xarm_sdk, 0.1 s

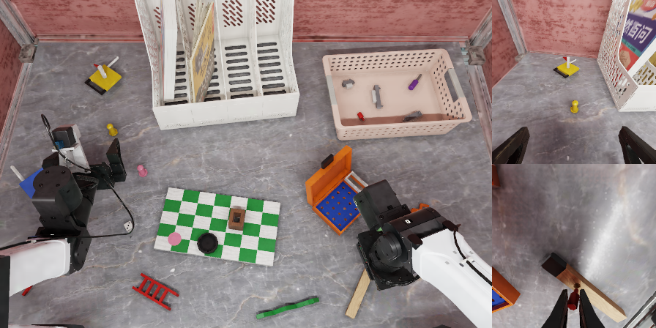R 173 -245 37, 2 -4 -100, -96 -29 -1, 11. L 388 316 105, 95 7 -32, 9 -99 5, 94. Camera 12 -6 847, 42 1 -91, 2 -100 -1
right.set_servo_cartesian([172.8, -244.7, 37.4, -179.4, -2.6, -73.2])
right.set_gripper_position(103)
left.set_servo_cartesian([387.5, 316.1, 105.4, 170.8, -71.2, 14.1])
left.set_gripper_position(850)

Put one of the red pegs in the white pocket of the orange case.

right.set_servo_cartesian([172.5, -244.7, 42.4, -179.7, -2.6, -72.9])
right.set_gripper_position(0)
left.set_servo_cartesian([387.6, 316.1, 105.6, 170.7, -71.3, 14.1])
